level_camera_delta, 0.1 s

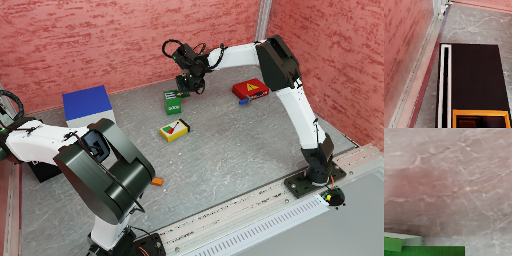R -29 612 917, -23 78 59, 93 -1 37, 18. L -469 477 508, -50 52 70, 81 0 58, 40. Camera 701, -1 67 74, 100 1 0

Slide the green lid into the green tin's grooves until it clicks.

R505501499499509500494 L500500500500500500501
